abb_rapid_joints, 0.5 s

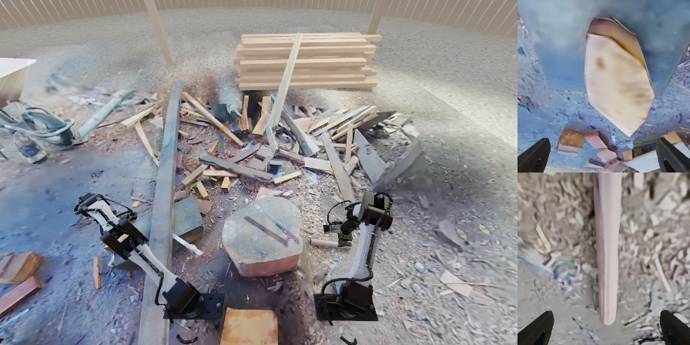R joints -24 157 87 -26 -8 -109, 355 -400 66, -4 17 -98, 100 -8 -6, 94. L joints 54 172 166 -74 -12 113, 308 754 249, -7 26 -96, -85 -52 -7, 94. Camera -107 22 1157, 66 2 -75, 1 -100 -2
T_ROB_R: MoveAbsJ [-23.5,157.2,87.1,-26.2,-8.0,-109.1], vmax, fine, tool0;
T_ROB_R: g_MoveTo 94.0;
T_ROB_L: MoveAbsJ [54.1,171.8,165.8,-74.2,-11.9,113.2], vmax, fine, tool0;
T_ROB_L: g_MoveTo 94.0;

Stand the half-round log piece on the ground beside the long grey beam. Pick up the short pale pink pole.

T_ROB_R: MoveAbsJ [-24.2,165.5,92.9,-24.5,-9.2,-110.5], vmax, fine, tool0;
T_ROB_R: g_MoveTo 65.1;
T_ROB_L: MoveAbsJ [54.4,174.7,165.2,-72.9,-11.5,113.4], vmax, fine, tool0;
